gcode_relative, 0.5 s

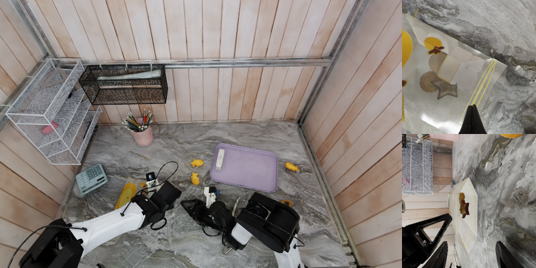R 266 42 45, 51 81 -29, -6 -31 -95, 57. L 293 149 68, 58 14 -80, 28 -96 4, 0. Camera -61 -26 894, 64 0 -77, -2 -100 -2

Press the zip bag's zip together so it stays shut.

T1 G91 G1 X0.0 Y0.0 Z0.0 A0.0 B0.0 C0.0 S57.7
T2 G91 G1 X-1.3 Y1.3 Z-11.7 A1.1 B1.1 C-0.1 S0.0
